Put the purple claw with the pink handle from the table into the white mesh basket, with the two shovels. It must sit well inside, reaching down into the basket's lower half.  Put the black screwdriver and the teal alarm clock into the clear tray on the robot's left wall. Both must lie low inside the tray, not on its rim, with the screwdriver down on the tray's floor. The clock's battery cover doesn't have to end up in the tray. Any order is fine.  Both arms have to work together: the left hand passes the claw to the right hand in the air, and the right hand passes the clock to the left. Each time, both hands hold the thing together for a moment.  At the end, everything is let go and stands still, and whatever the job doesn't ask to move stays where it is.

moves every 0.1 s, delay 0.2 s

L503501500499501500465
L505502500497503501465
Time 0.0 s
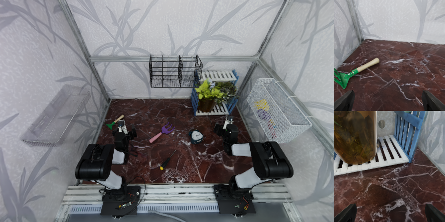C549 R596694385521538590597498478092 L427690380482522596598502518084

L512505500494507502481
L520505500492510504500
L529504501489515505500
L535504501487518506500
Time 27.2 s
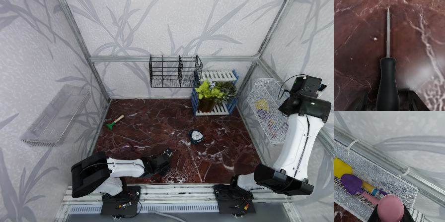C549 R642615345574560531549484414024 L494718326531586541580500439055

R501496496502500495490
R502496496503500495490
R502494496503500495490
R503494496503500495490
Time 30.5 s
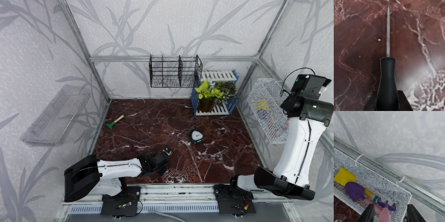C549 R639603344579548538550485415062 L492708326531585541580500440026

R464510503486482497508 L469470510503496505490
R465511501486481496500 L471468511503496505490
R465512500486481495500 L471467512503496504490
R466513500487480495500 L471466512503497504490
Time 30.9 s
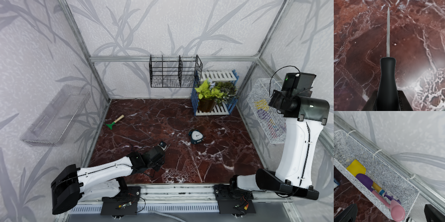C549 R627606348572551547566473430090 L483697329527585546583503445026

R467514501487480495500 L471466512503497504490
R469515501487480495500 L473467510503498504490
R469516502487480495500 L474467509503498504490
R470518502487479496500 L474467509503498504490
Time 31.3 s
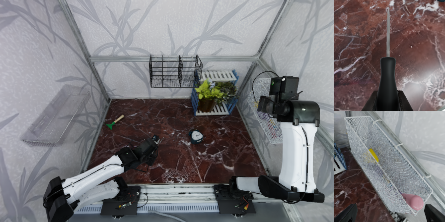C549 R618610351565554553576463446091 L474688333522584550586507449026

R470520503488479496500 L473466510503498504490
R470521503488478497500 L473466511503498503490
R469521504489477497500 L474466510503499503490
R469519506490476498500 L475466510503500503490
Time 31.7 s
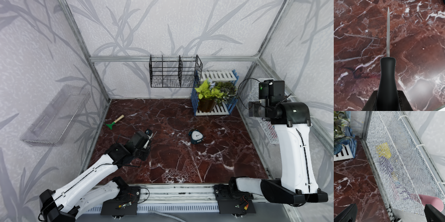C549 R610617352557559557582452467091 L465677336516583553588512454026

R469520507490476498500 L476466510504500503490
R469520508491476499500 L476466511504500502490
R468522508491476499500 L476466511504500502490
R469523508491475499500 L476466511504500502490
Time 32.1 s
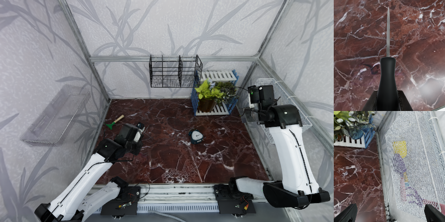C549 R601626355546566559584446494091 L454666340510582556590516460026

R469522508491475499500 L477467512504500503490
R469522508491475499500 L477468512503501503490
R468522508491475499500 L476468513503501503490
R469525507491475499500 L476469514503501502490
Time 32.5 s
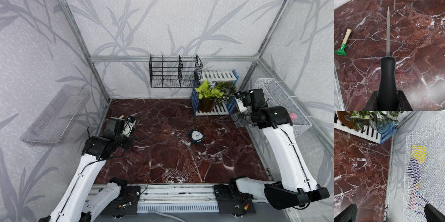C549 R594635358536572559581445519091 L444655342505580560592520466026

R469526507490475499500 L476468514504501502490
R469528507490474500500 L477468514504501502490
R469527508490474500500 L477468515505501502490
R469530509489474500500 L476468515505501502490
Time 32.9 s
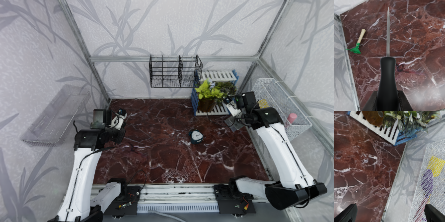C549 R588644359525578557573446541091 L434646346499580561593523470026

R468531509489474499500 L475469515505501502490
R468531508489474499500 L474470516505501502490
R468531507489474500500 L473470516505501502490
R469530506489474500500 L473470517505501502490
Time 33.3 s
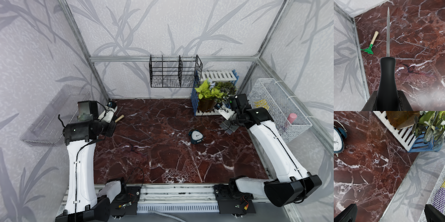C549 R582654362517584551560450562091 L424637349494578563593527475026

R469531506488474500500 L472471517505500502490
R469532505488474500500 L471472517505500502490
R469532505488474500500 L470473517506500502490
R469533503488474500500 L469474517506500502490
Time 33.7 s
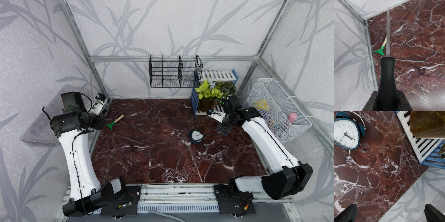C549 R576663365510589544546456577091 L414629352490576564593529480026

R469532503488475500500 L469475518506500502490
R469532502487475500500 L468476518506500503490
R469532501487475500500 L466477518506499503490
R469532500487475500500 L464480518506499502490
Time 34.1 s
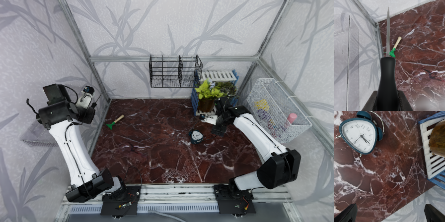C549 R570673368505594535527465590091 L403622356485573567593533485026

R469529500487475500500 L463481519506499502490
R469528501487475501500 L462484519506499502490
R469526502487475501500 L461486519506499502490
R469522503488476501500 L462490518506499502490
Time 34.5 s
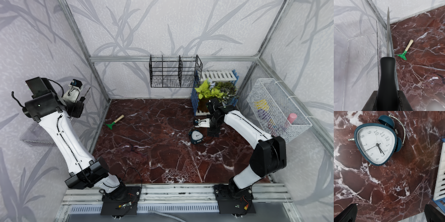C549 R563685369503598522505478597091 L391616360480570568593536491026

R470518501489478502500 L465492517506499501490
R475512498490482502500 L473495515505500501490
R479509495491484502500 L477495514505501501490
R481507494491486502500 L480496513505501501490
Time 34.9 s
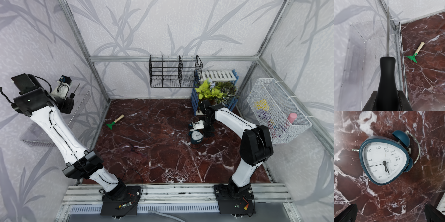C549 R556694373502599513485488598091 L379615363476568569593537495026

R482507492490488502500 L481496513505501502490
R485506491491490502500 L484497512505501501490
R487504489491492502500 L484496512505501502490
R488503488491493502500 L484495513506501502490
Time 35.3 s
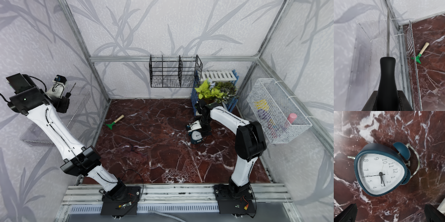C549 R553696375502599510476490597091 L375616364476569569593536496026

R487502489491493502500 L483494513506501503490
R488502488492494502500 L486494513506501503490
R489503487491494502500 L485494513506501503490
R489503487491493502500 L485495513506501503490
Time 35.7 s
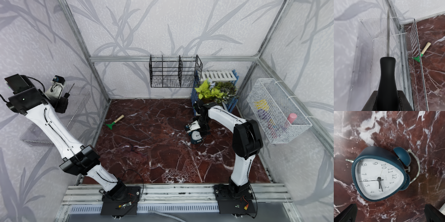C549 R552698375502600508472492596091 L373616364475568569593537497026

R489503487491493502500 L485496512506501502490
R490502487492495502500 L487497512505501502490
R491500486492496502500 L489498512504501501490
R492498487493497502500 L490499512504502501490
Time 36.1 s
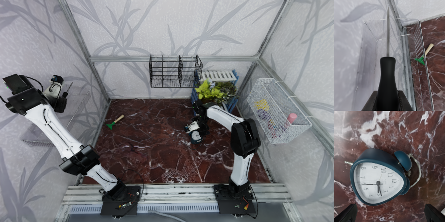C549 R551699375502600507469494595091 L371616364474567570592538499026

R492498487493497502500 L490499511504502501490
R492499486493497502500 L491497511504502501490
R493499488494497502500 L493497509504501501490
R496500490495498501500 L495497507503501501490
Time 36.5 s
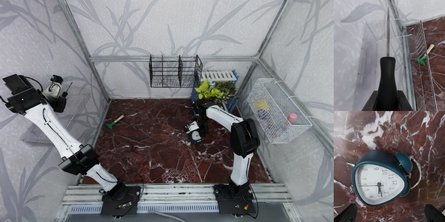C549 R550699374501600505468496595091 L370616366474566571593538498026

R499500494497500501500 L498496503
R500500498 L500497501
L500500499
hold
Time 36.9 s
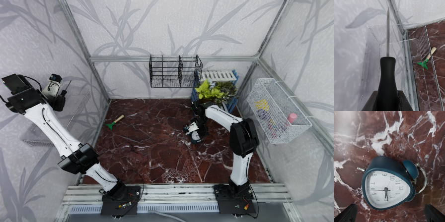C549 R549699372500600500466499594091 L369615368474564573592539498026

L501501498
L501500498
L501499498
L502499498
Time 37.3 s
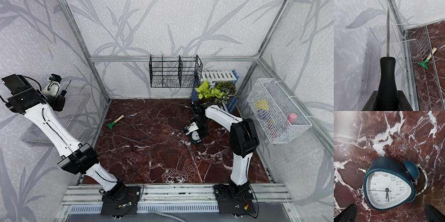C549 R549699372499600500466500594091 L368616368475564573592539498026

L502499498
L502499498
L501499498
R499504499500498500500 L500508498496498498490
R498509497499496501500 L499517497493496496490
R497516497499496501500 L498525497490494495490
R498521495498496501500 L496530498489493494490
R498520495498497500500 L496527498490493494490
R498518496 L497524500491494495490
R498515497 L498522501491494495490
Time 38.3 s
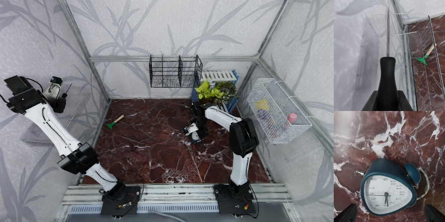C549 R548702372499600500464500593091 L368621366474570567594535500026

R498515496 L497524502491495495490
R498514496 L497523502492495495490
R498512496 L497522502492496496490
R498510496 L497521502492496496490
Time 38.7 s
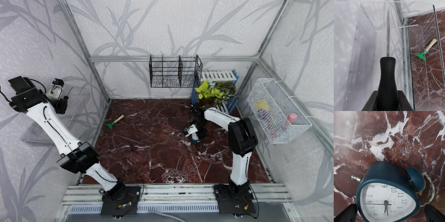C549 R548705372499600500464499593091 L367624366473573562594533501026

R498509495 L498521502492496496490
R498509494 L497520502493496496490
R499508494 L498517502493497497490
R499507494 L498516502494497497490
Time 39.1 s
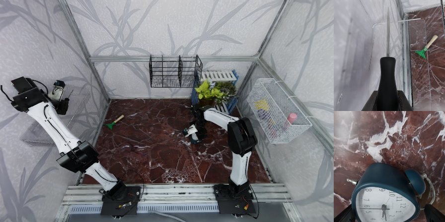C549 R548706372499600501464499593091 L367627365473576559595532502026

R499506494 L499515503494498497490
R499506494 L499513503495498498490
R499506494498498500460 L499511503496498498516
R499504497499499500460 L499509503497498498516
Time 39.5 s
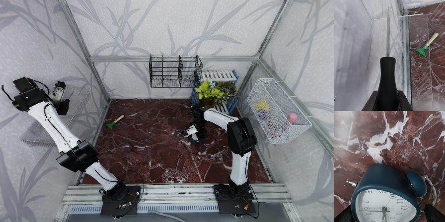C549 R548707372499600500464499593091 L367629365473578557595531502026

R500502498500499500460 L499509503497498498515
R500502498500499500460 L499509503497498498500
R500502498499499500460 L499509502497499499500
R500502497 L499507501497499499500
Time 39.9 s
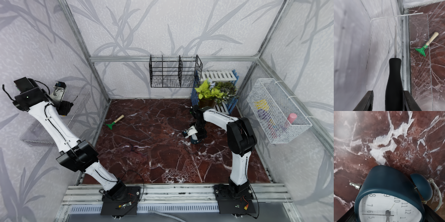C549 R548708371499600500463500593079 L367629366473578556595531502041

R500502497 L499505500
R500502498 L499504499
R500502498
R500502498 L501497499
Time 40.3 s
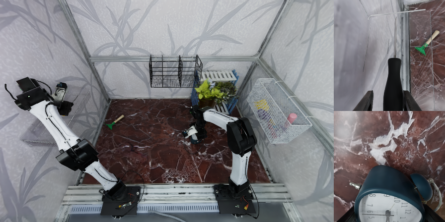C549 R548708371499600500463500593079 L366632366474580553595530502041

R500502498 L502497499
R500502498 L501497500
R500502498 L501497500
R500502498 L501497500
R500502498 L501497500
R500502498 L501497500
R500502498 L501497500
R500502498 L501497500
R500501498 L501498500
R500502498
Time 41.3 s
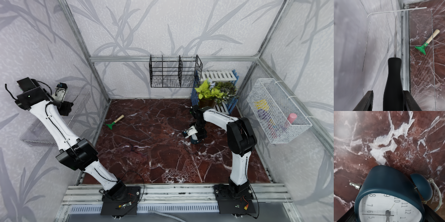C549 R548708371499600500462500593079 L366631366473580553595530502041

R500502498
R500502498
R500495498 L503490500505502500500
R500489498 L504481500509503500500
R497478498501500503490 L509469501514504500540
R495467498501500505490 L513458500519504500540
R487461497503500512490 L523460498518499497532
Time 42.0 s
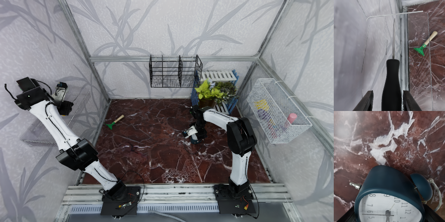C549 R548708371499600500462500593079 L368629367476578557596529501059

R480456499506500517490 L527465498516494494512
R472455502510500522490 L536476499512490489506
R467459502511499525490 L540486501509489485500
R462466502510499526490 L541494501507487482500
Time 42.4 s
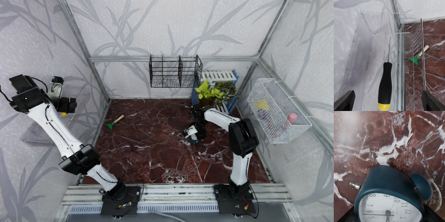C549 R544702369488599499462496592079 L376617365476569568596525509091

R458469504510498527490 L537498498505485481500
R455469507510499528490 L536501496504483480500
R453467508511499528490 L536503495503482480500
R451465510511500529490 L536508493501482478500
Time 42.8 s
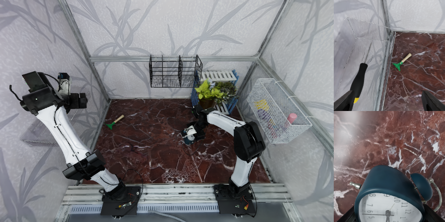C549 R535700365468595500460486591079 L392614365482568571598508518091

R450464510510500529490 L535511493499482478500
R449464511510500530490 L533517492498482476500
R449463512510499530490 L533521492496482475500
R449462512509499530490 L531526491495482474500
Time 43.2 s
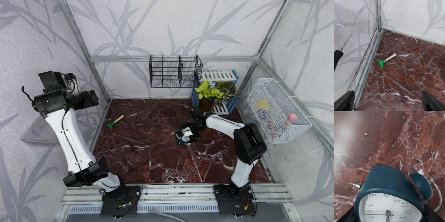C549 R523700364450586502462475589079 L406615364488570570595487529091

R448460513509499530490 L530527492495483475500
R448460514509498530490 L527531492494483474500
R449463513508498530490 L525532494494484475500
R449466512506497530490 L523532496495485475500
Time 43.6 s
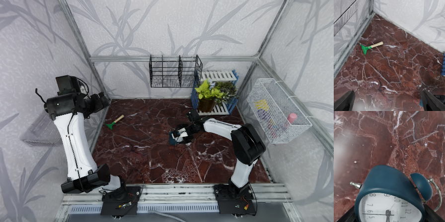C549 R511698363432574504466464587079 L419624361498576565585467542091

R450469511505497529490 L523533499495487474500
R450468511505496529490 L523533500496488474500
R450465511506496530490 L522533501496489473500
R451461512506496530490 L522534502496490473500
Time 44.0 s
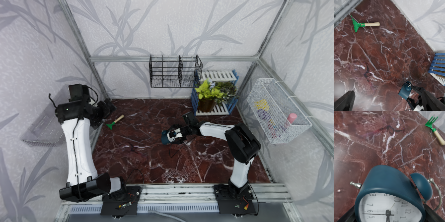C549 R498698363419558501471457586079 L426635357509581558568452556091

R451460511506495530490 L521533503496490473500
R452457511506495531490 L519533503496490473500
R453455511507494531490 L517533503496490474500
R453450512507494532490 L516533503495490474500
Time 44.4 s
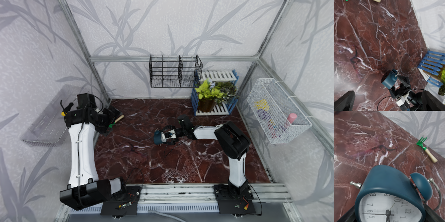C549 R486698362409541497476453585079 L433647356525581553548442565091

R452444513509494533490 L513533503495490474500
R454439514509494533490 L511531504496490474500
R459439512509494531490 L510527504496490476500
R470442511508495527490 L508518504498492481500
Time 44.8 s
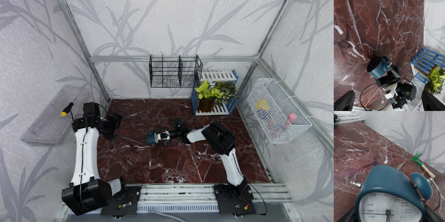C549 R473698363403522492482450585079 L438659355540577550527438574091

R476445509508496524490 L507513504499493484500
R481449509507497521490 L505512503499494487500
R482452509507498520490 L504513502498495488500
R486456508506499517490 L502511502498496490500
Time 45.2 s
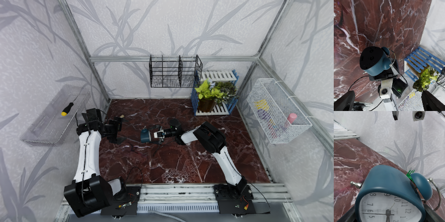C549 R465693364401506487486446583079 L441665356548571551511438577091

R488459507506499515490 L502510501499496491500
R489460508506499515490 L501510501498496492500
R489460509506500515490 L501511500498496492500
R490462509505500514490 L501510500498496492500
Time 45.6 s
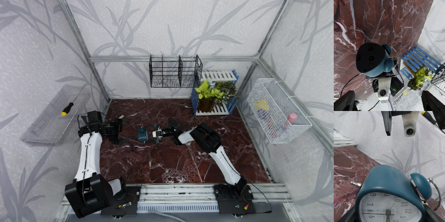C549 R462691363401498483487445582079 L442668356552568551504438578091

R491463508505500514490 L501511499498496492500
R492463508505501512490 L501509499498497494500
R495464508505502511490 L500505499499498495500
R497466508505502510490 L500503499499499497500
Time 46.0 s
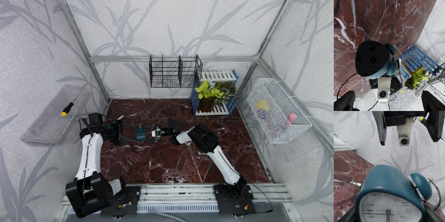C549 R459690363402493481488444582079 L443670356554567551499439580091

R498466509505502510490 L500504498499499497500
R498467509505503509490 L499504498499499497500
R498468509505503509490 L499504498499499497500
R498472509505503508490 L499504498
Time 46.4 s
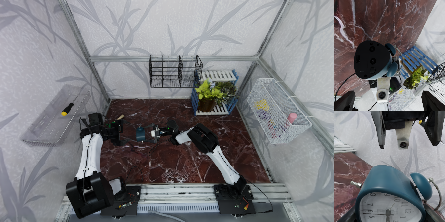C549 R459688363402492480488444582079 L443670356555566552498439579091

R499478507503503506490 L500503498
R500486506502503504490 L501502499
R501494504
R501496503
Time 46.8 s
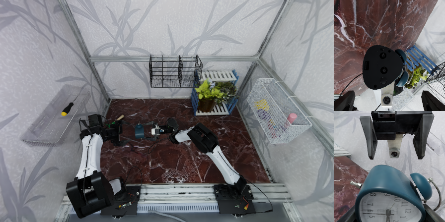C549 R458682365403486481493440580079 L442671356556565552496440580091

R501497503
R501498502
R501498501
R501498501
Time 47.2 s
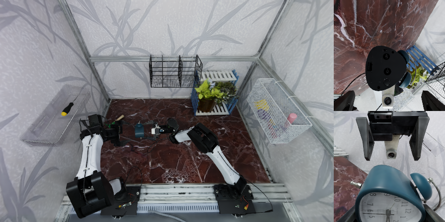C549 R458682365403485482494440580079 L443671356556565552496440580091

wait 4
L504504502499499500500
L509509503498498499500
L512513506498497498500
L514514508498498499500
L512514513
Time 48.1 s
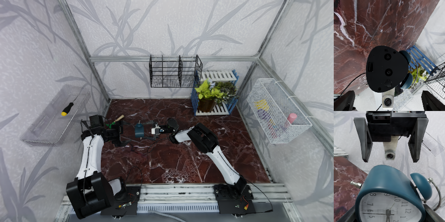C549 R458682365403485482494440580079 L445673356557564551494441581091

L510513516501497502500
L505510514501497502500
L501511515501497502500
L498511515500497503500
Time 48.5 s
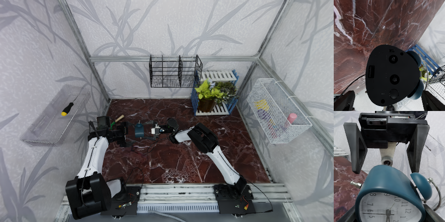C549 R458681365403485482494440580079 L450677358558564551493442581091

L499514514500498503500
L499512510499499503500
L499511509
L499510509
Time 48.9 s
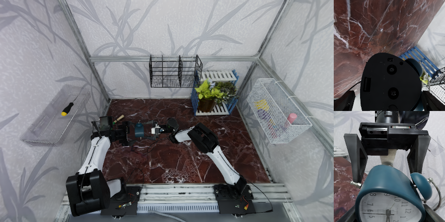C549 R458681365403485482495440579079 L450679361557564552492441581091

L499511509
L499512508
L499511507
L499510506
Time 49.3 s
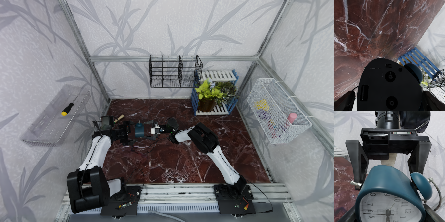C549 R458681365403485482495440579079 L450681363557564552492441581091

L499508505
L499507504
L499506503
L499507503
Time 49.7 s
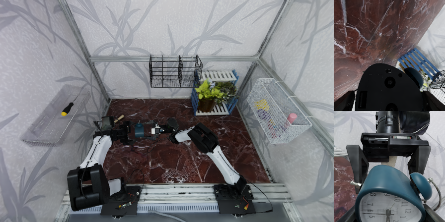C549 R458681365403485482494440579079 L450682363557563552492441580091

L499506502499499501460
L499504502499499501460
L499502500499499501460
L499502500499500501460
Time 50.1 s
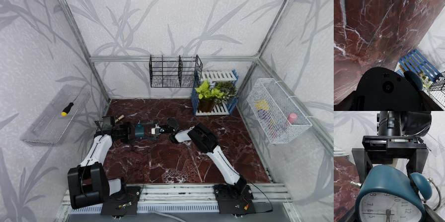C549 R458681365403486482494440580079 L450683364556564552492441581079

L499501500499500500460
hold
hold
hold
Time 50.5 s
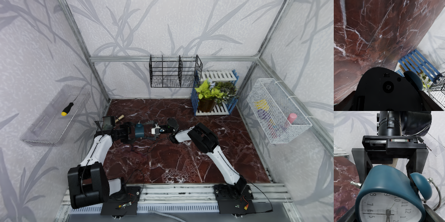C549 R458682365403486482494440580079 L450683364556564552492442581079

hold
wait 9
R500499500501500501514
R500499500501500501513
R500499500500500501512
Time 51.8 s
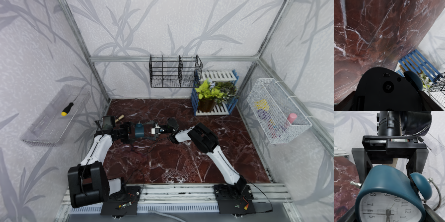C549 R458682365403486482494440580079 L450683364556565552492442581079

L501498501
L501498501
L501498501
R509503502 L501498501
R518505504 L501498501
R526505504 L498495500502499502490
